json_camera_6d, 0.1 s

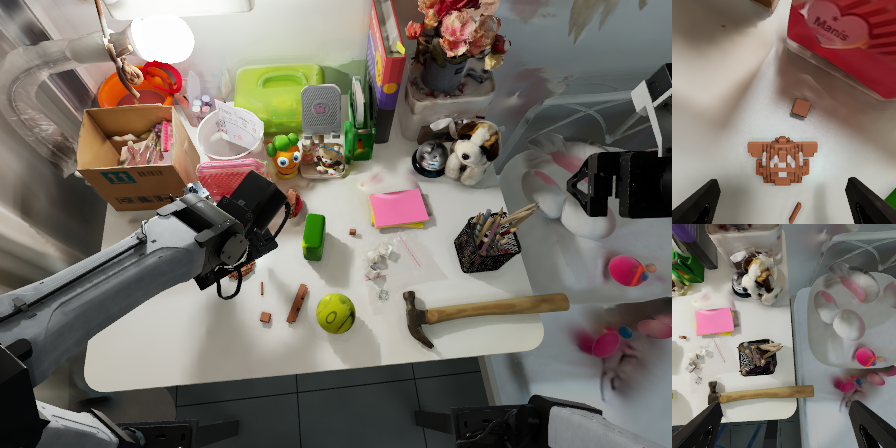R 332 -48 479, -4 -9 99, 100 -3 3, 95. L -179 49 694, -20 13 97, 84 -49 24, 91. Camera 721, 2 -41 -91
{"right": {"position": [0.332, -0.048, 0.479], "rotation": [-0.029, -0.995, -0.095, 0.999, -0.032, 0.033], "gripper": 0.095}, "left": {"position": [-0.179, 0.049, 0.694], "rotation": [-0.507, -0.862, 0.005, 0.838, -0.492, 0.238], "gripper": 0.091}}

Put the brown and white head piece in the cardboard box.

{"right": {"position": [0.332, -0.048, 0.479], "rotation": [-0.029, -0.995, -0.095, 0.999, -0.032, 0.033], "gripper": 0.095}, "left": {"position": [-0.180, 0.052, 0.695], "rotation": [-0.504, -0.864, 0.016, 0.838, -0.484, 0.254], "gripper": 0.090}}
